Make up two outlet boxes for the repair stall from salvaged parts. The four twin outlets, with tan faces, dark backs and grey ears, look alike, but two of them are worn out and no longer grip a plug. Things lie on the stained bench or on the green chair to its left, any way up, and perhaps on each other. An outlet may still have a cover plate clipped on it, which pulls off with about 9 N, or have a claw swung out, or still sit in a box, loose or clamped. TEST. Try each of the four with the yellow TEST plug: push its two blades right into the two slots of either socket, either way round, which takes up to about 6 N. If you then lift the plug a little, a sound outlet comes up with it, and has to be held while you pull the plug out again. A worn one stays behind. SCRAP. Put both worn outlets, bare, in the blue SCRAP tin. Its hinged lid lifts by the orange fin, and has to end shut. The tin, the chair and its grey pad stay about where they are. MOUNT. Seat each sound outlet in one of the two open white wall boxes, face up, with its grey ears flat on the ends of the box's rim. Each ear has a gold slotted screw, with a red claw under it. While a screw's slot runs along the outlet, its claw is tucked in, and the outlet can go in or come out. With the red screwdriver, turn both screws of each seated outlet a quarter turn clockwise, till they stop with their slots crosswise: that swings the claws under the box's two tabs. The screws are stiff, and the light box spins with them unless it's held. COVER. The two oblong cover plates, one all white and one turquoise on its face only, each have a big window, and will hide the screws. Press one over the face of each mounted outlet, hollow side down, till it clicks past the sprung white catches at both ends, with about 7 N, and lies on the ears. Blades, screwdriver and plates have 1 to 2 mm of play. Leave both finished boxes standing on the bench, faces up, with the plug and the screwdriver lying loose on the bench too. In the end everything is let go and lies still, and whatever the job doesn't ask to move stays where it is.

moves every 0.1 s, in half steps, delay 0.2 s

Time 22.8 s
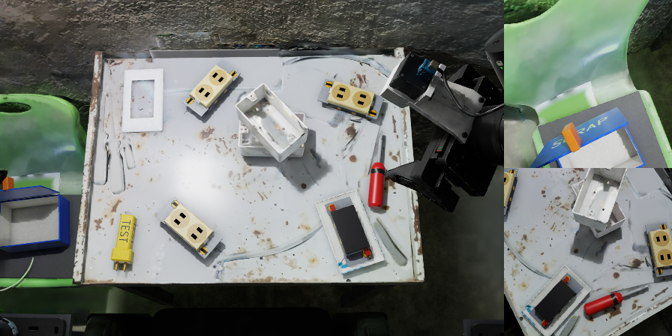C571 R539644305449581528548500587095 L374729328516586548587510452060

L628380421481612494500
L635380412481614494500
L650390407480612492500
L656396406482608491500
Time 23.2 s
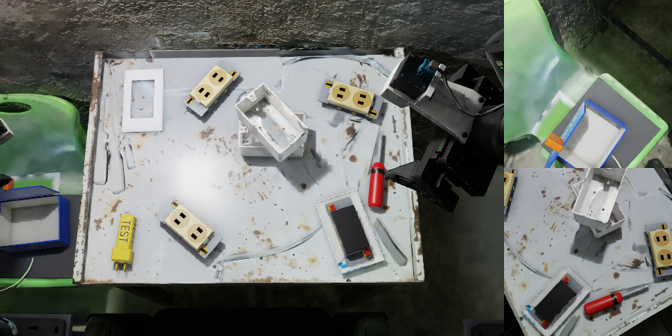C571 R539644305449581528548500587095 L389712323532590529550510414060

L662412408481600490500
L658422414484590490500
L658438423486578489500
L659446429489570488500
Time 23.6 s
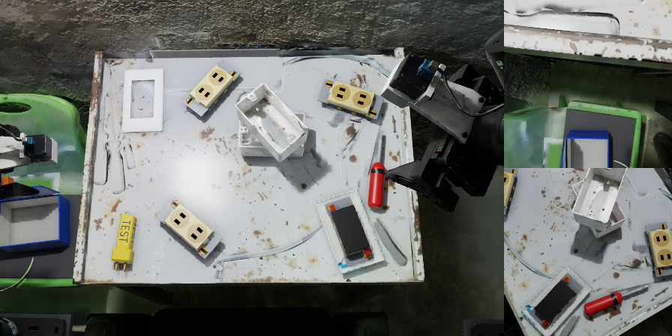C571 R539644305449581528548500587095 L414700314541591502496504400060

L661452437490564485500
L660458444488560486500
L643466451487552489500
L629468454486546491500
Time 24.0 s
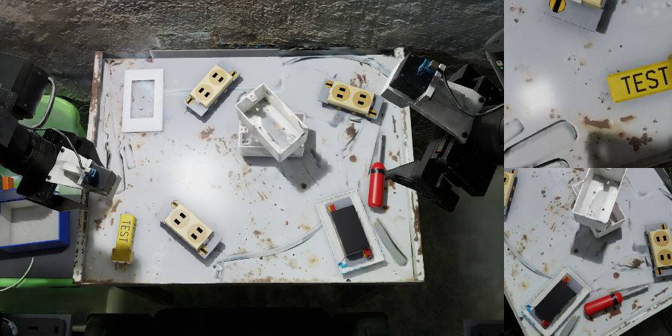C571 R539644305449581528548500587095 L441695306540590484456504410060

L593470459486532491500
L568474465487524493500
L534478469488512495500
L516480474489506497500
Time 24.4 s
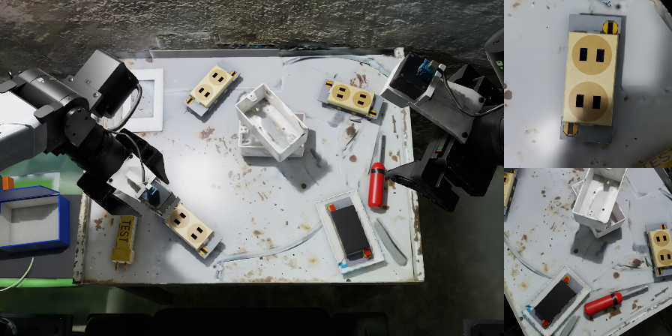C571 R539644305449581528548500587095 L459693302538589474437504422060

L505480475489502497500
L504480478489502497500
L504480478489502497500
L504480478489502497500
L504482482491502496500
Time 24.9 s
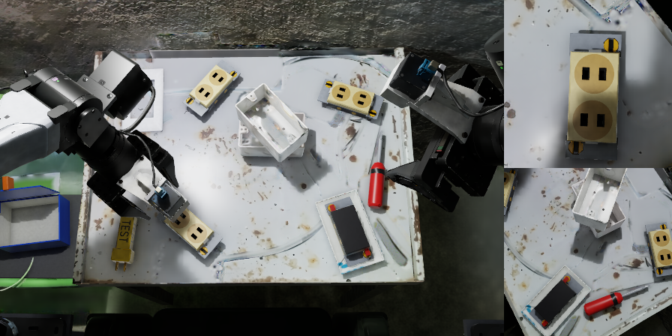C571 R539644305449581528548500587095 L460693302537588472436503423060

L504486487494502497500
L503492492
L501494497
hold
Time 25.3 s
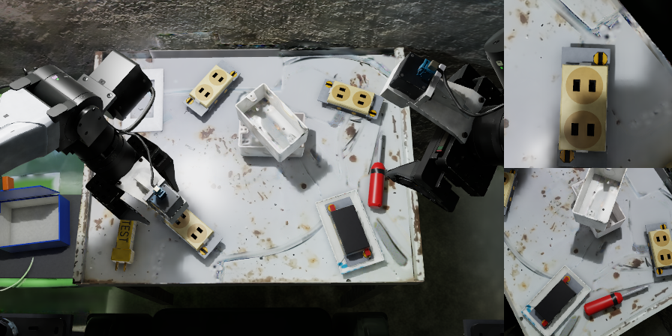C571 R539644305449581528548500587095 L461691299538587468436500423060

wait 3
L507518501
L516538501504504498500
L526560493
L525576487
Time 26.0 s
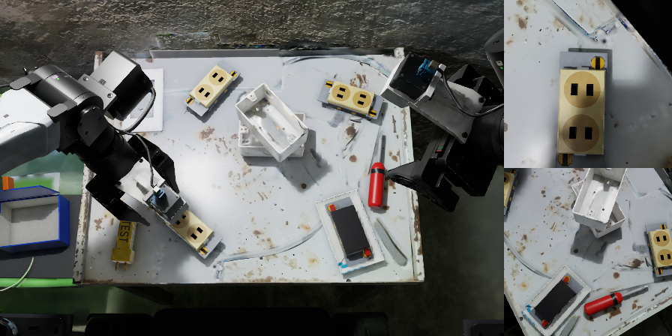C571 R539644305449581528548500587095 L462691299539586469435502424060

L516566487
L516556492
L515548494
L513550491
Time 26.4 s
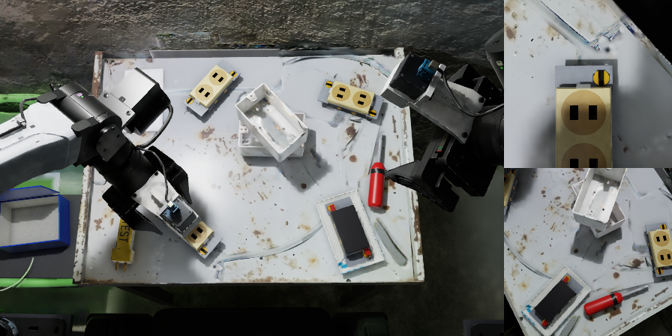C571 R539644305449581528548500587095 L465698297539586468433503426060

L510550488
L507540492
L505536493
L503536494
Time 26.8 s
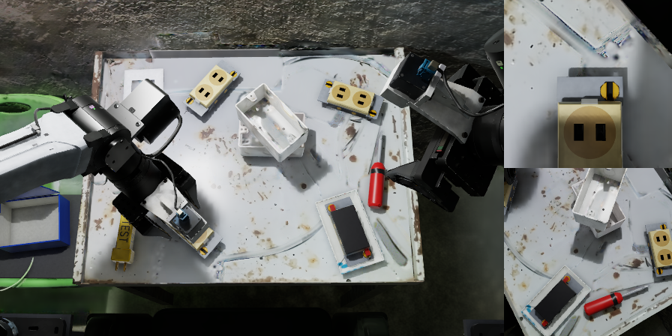C571 R539644305449581528548500587095 L468703296539586468433504426060

L502538490497498504500
L501540488496498505500
L501538488496498505500
L497532490496496505500
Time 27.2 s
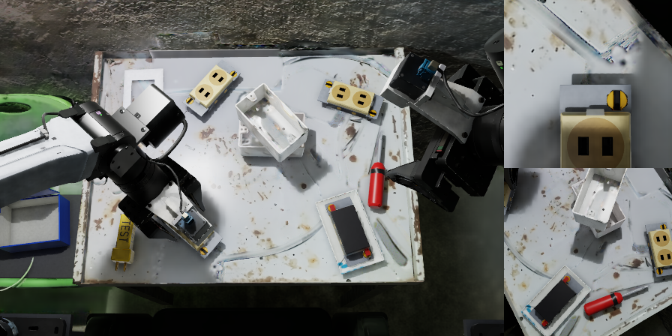C571 R539644305449581528548500587095 L469705296540586469433504426060

L495526491496496505500
L494522492496496505500
L494522492496496505500
L494522492496496505500
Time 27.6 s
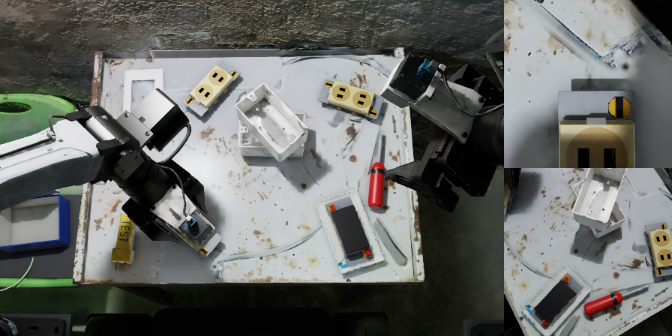C571 R539644305449581528548500587095 L470706295540586469433504426060

L494522492496498505500
L494518492
L495512496
L499504498
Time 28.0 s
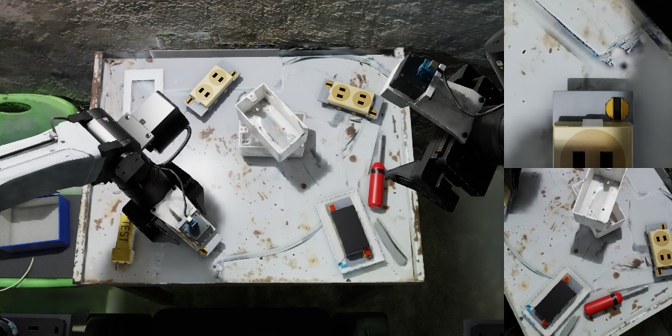C571 R539644305449581528548500587095 L469708294539586468433502425060

hold
hold
L498500501501500502493
L498500501501500502493
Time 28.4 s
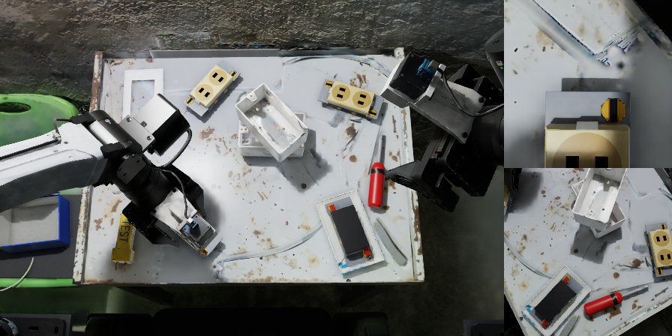C571 R539644305449581528548500587095 L469709294539586468434502425060

L498500501501500502486
L498500501501500502486
L498500501501500502486
L498500501501500502486
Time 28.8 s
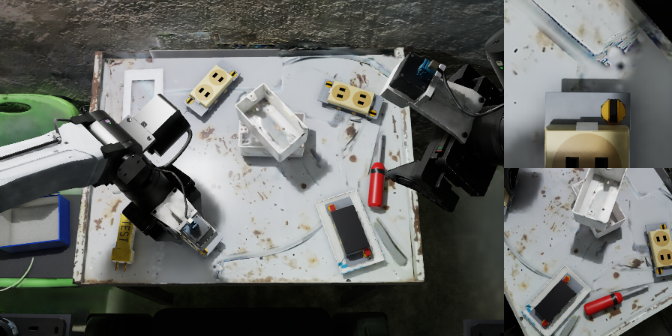C571 R539644305449581528548500587095 L469709294539586468434502425042

L498500501501500502488
L498500501501500502493
L498500501501500502493
L498500501501500502493
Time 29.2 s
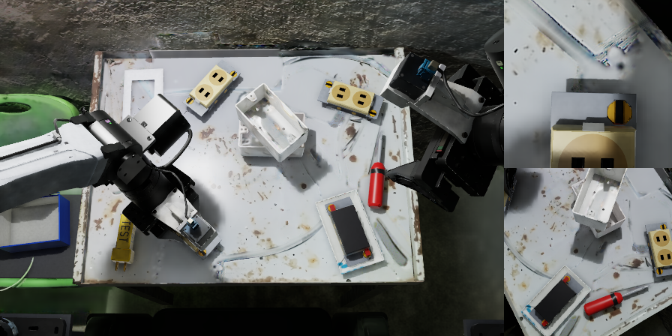C571 R539644305449581528548500587095 L469709294539586468434502425039

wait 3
L497484499
L499468498
L499436498
L503406501
L529398508503482492490
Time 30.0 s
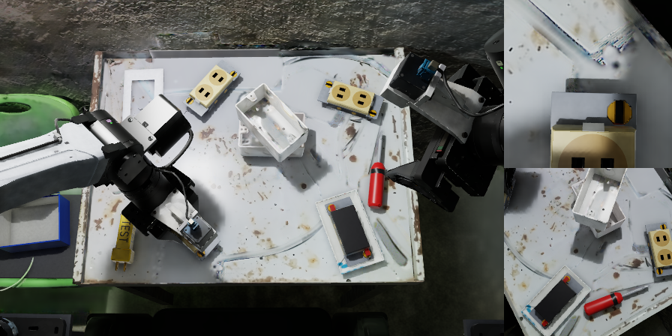C571 R539644305449581528548500587095 L468708293535587466433498425039

L549408508503464489490
L573440505500442491490
L590462512501424493490
L602472528502408490490
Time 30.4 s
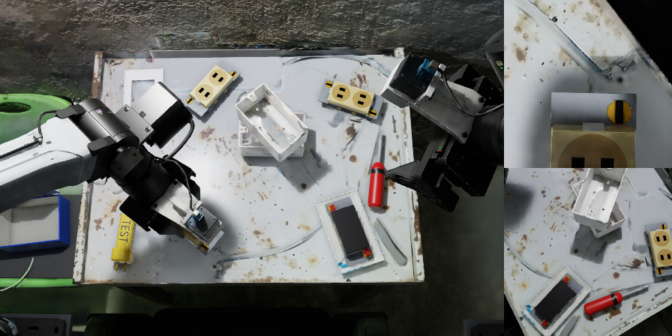C571 R539644305449581528548500587095 L472697293538588471443498418039

L604474541505398488490
L593474558506394486490
L587472568507394483490
L570474570507404483490
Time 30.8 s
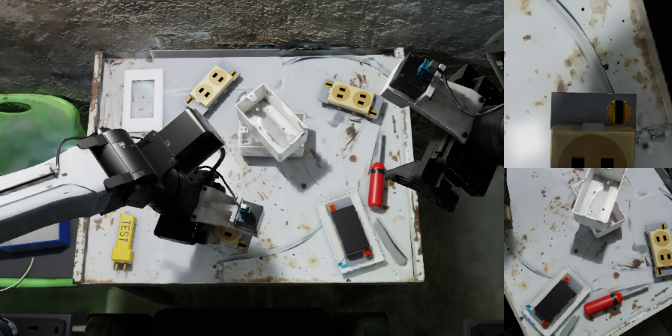C571 R539644305449581528548500587095 L485697293543590489481497402039

L561478570508414485490
L556482565508426485490
L556478565510432484490
L553482558511446483490
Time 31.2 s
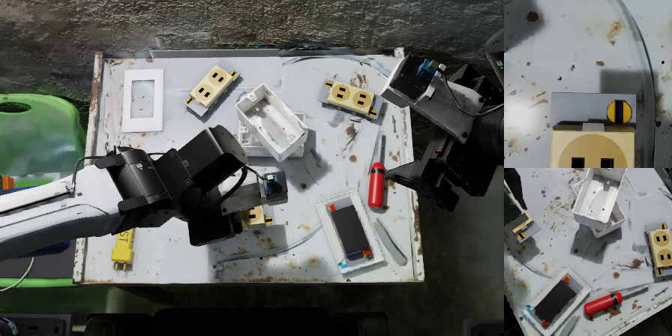C571 R539644305449581528548500587095 L491698299542591508522498403039

L547490552510458481490
L539498541510472481490
L535504534511482483490
L533504528511490483490
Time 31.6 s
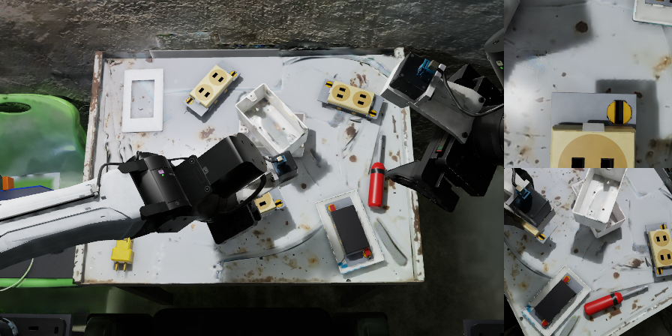C571 R539644305449581528548500587095 L494701303539591517543499410039

L528510524510496484490
L523514522509496486490
L522514525509496486490
L523510527509496486490
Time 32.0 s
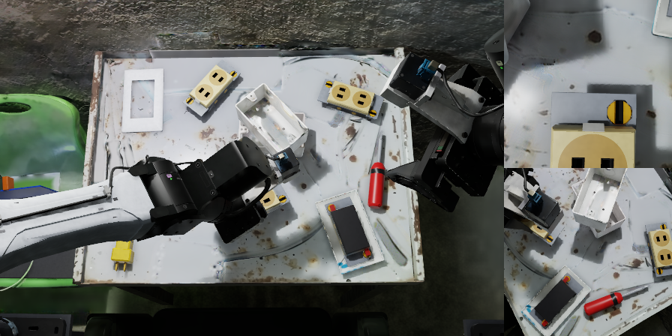C571 R539644305449581528548500587095 L495705304539590520546499411039

L523506527509498486490
L524502524509498486490
L523502522509498486490
L519500519507500487490
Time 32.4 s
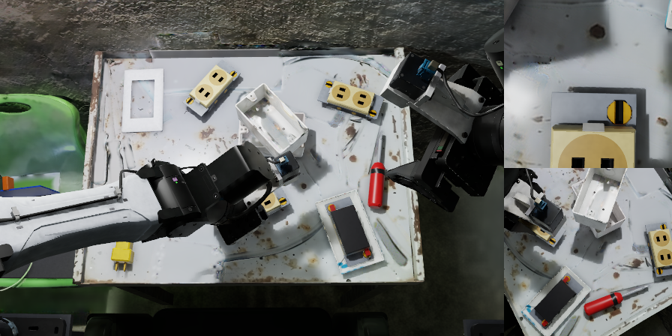C571 R539644305449581528548500587095 L496708304540590520546499411039

L516500519506498490490
L513500516506500490490
L512500514505500493490
L512498514505500493490
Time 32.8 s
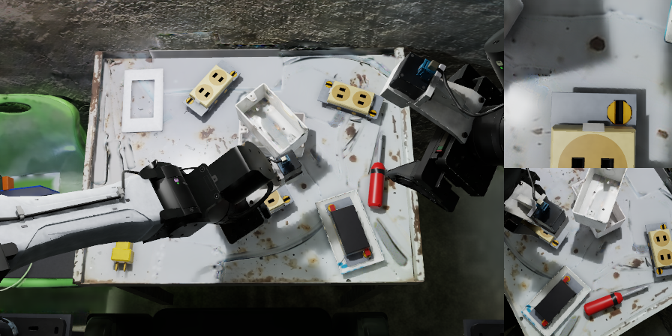C571 R539644305449581528548500587095 L497708305541588521546499411039

L510498515505500493490
L509498513505500493490
L506498511504498495490
L503498510
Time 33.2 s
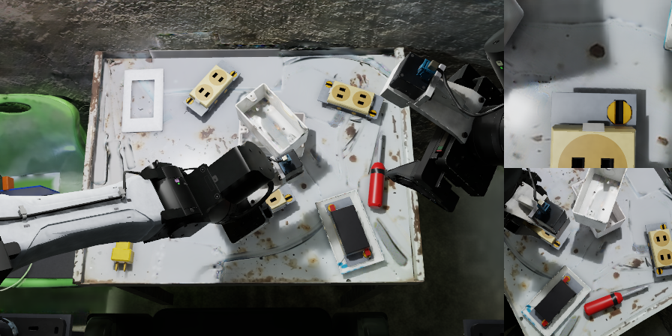C571 R539644305449581528548500587095 L498708306543587522546499411039

L502498508
L499498507
L498498505
L499498503
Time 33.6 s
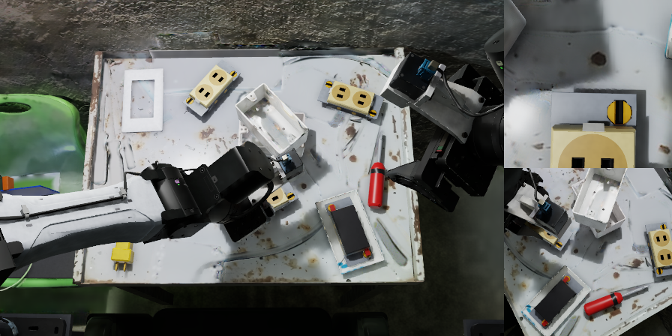C571 R539644305449581528548500587095 L499709306544587523547500412039

hold
hold
hold
hold
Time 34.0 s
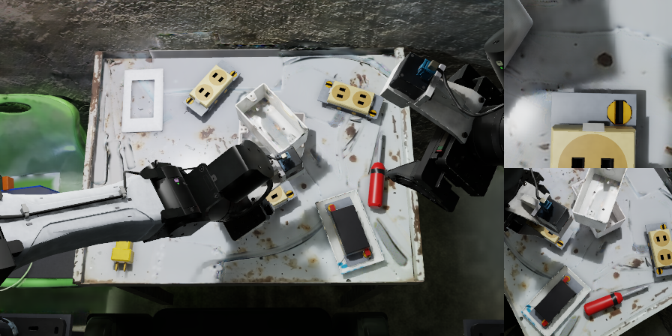C571 R539644305449581528548500587095 L498709307544587524547500412039

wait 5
L502498499499502498520
L502498499499502498520
L501498497499502498514
hold
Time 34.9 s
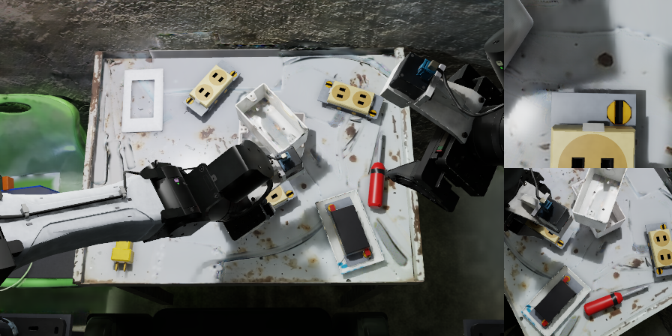C571 R539644305449581528548500587095 L498708307544587524547500412058

hold
hold
hold
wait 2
L501496502
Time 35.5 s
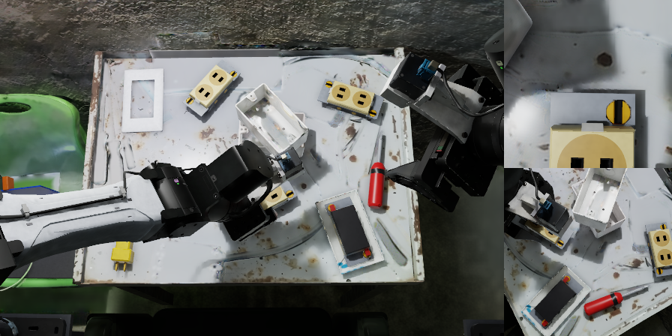C571 R539644305449581528548500587095 L498709307544587524547500412058

L501496502
L501496502
L501496502
L501496502
L501496502
L501496502
L501496502
L501496502
hold
L500482500
L496470497
L495450498
L495436498
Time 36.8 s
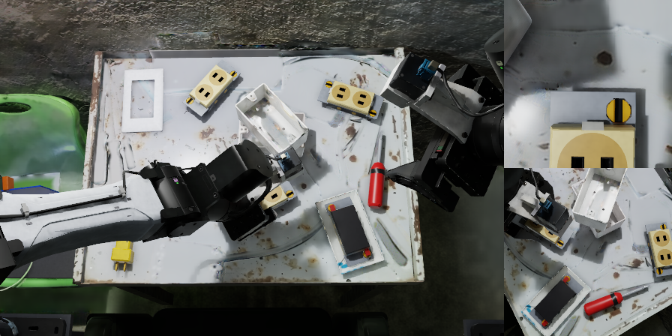C571 R539644305449581528548500587095 L498708307544587523547500412058

L488422499
L480414501499498503500
R481520512499506498488 L441418508499494503500
R461540525499514498488 L408426514497490504500
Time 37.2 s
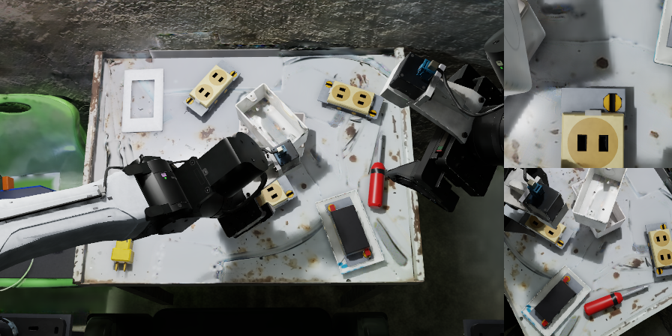C571 R539644305449581528548500587095 L497697307546586524547500412058

R427576547499526494493 L372436519497486504500
R405598565499536494500 L354448517497484506500
R388606580502542495500 L352456514495484507500
R384604589505548497500 L353456513493486508500
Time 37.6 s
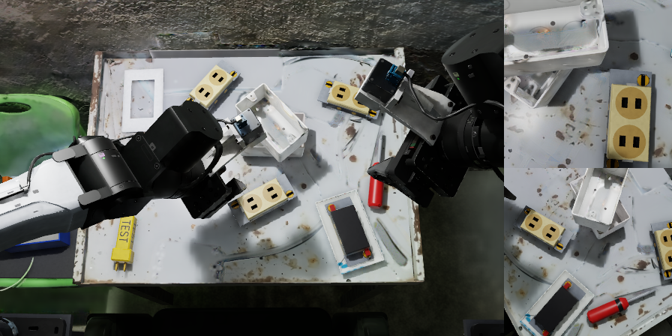C571 R530655308456585528553500585083 L480682312546583530555500416058

R392590587509548500500 L357458511493488508500
R399572584513546503500 L358460508493488508500
R419536574515538508500 L374470500490492507500
R433512562514530511500 L391476493490496507500
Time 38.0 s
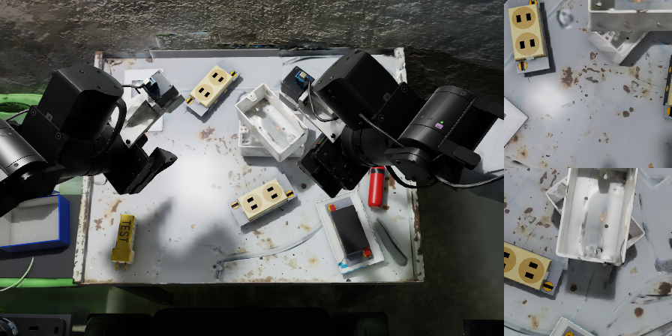C571 R514677317469590532568497573083 L457671319542582538565501424058

R458492542512522510500 L425484489489500506500
R474484529511514508500 L450482490491504505500
R487482518509508504500 L479484490494506501500
R489484513506506503500 L494488492496506500500
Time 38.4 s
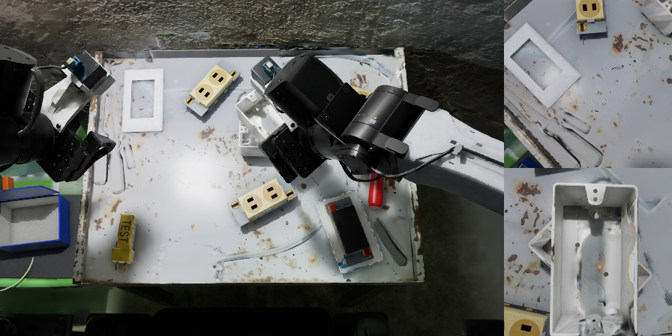C571 R507681323471588538576496565083 L440667320538584538570501429058

R489486513506504503500 L502494490497506499500
R489486510506504503500 L503492494
R493492508 L503492496
R494498505 L503492496
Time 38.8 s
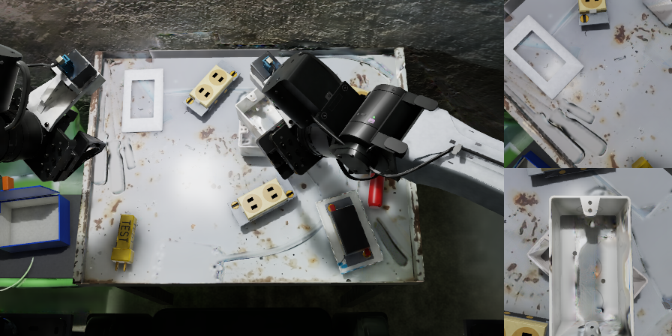C571 R507679324471587541577496564083 L439667320538585537569501427058

R496500505 L504494498
L502494499
hold
hold
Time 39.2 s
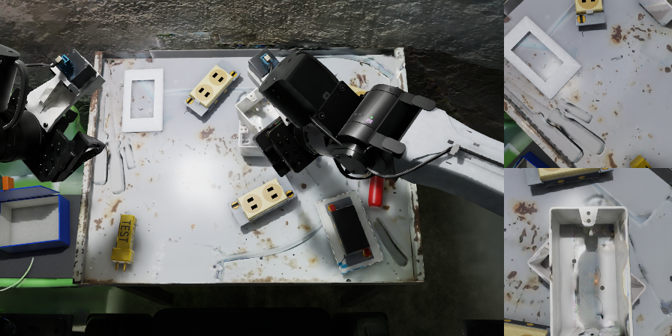C571 R506679325471586542577495563083 L440666319539585536568500427058

hold
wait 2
R496516509499500503500
R490534521496500505500
R483556529496498505500
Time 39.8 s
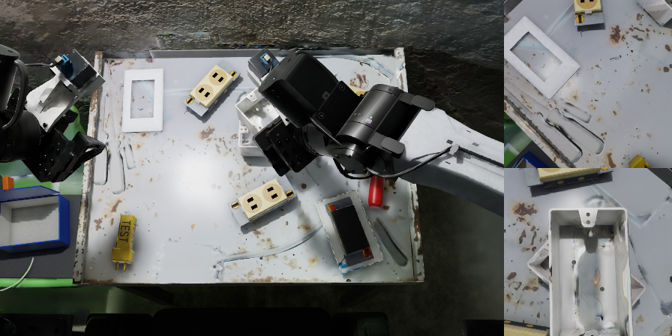C571 R506679325470586542577495563083 L440666319539585536568500427058

R481568528495496503500
R487552523496496505500
R489542517
R491536514
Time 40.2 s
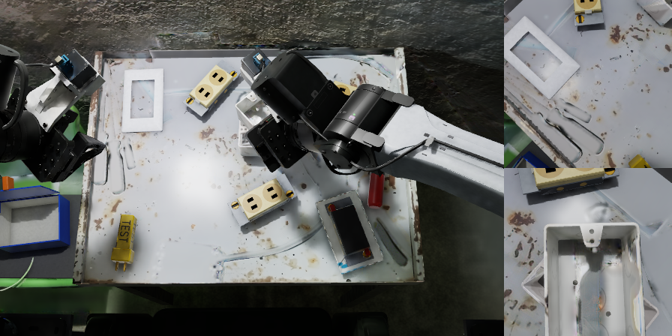C571 R502687329470586541578497563083 L440666319539585536568500427058

R493540513
R498544510
R502536508
R503530505
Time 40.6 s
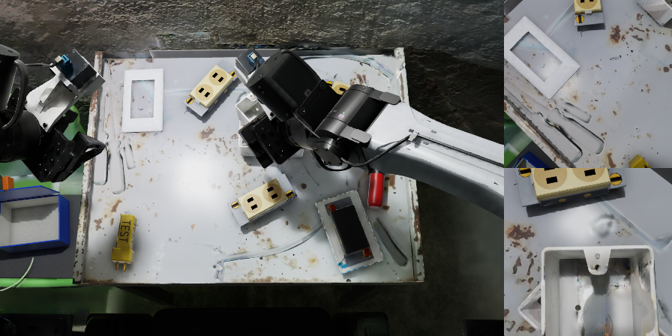C571 R500691332467585542577499563083 L440666319539585536568500427058

R503526505
R501528506
R503530505
R504528507
